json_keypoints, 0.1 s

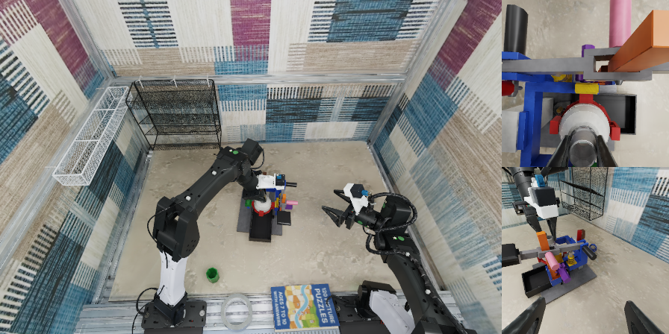R 280 -214 223, 66 73 -21, 74 -67 -1, 73. L 337 4 169, -3 -46 -89, -99 11 -2, 24. Camera -112 48 915, 62 0 -79, -3 -100 -2
{"right": {"points": [201.0, -300.8, 248.0, 245.2, -182.4, 223.6, 314.3, -245.0, 223.1]}, "left": {"points": [340.9, 59.2, 275.6, 315.2, 6.7, 168.6, 358.4, 1.8, 169.5]}}

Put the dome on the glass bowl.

{"right": {"points": [200.9, -300.7, 247.9, 245.2, -182.4, 223.6, 314.1, -244.9, 222.9]}, "left": {"points": [344.7, 60.0, 259.3, 321.6, 11.8, 151.4, 341.1, 7.7, 150.9]}}
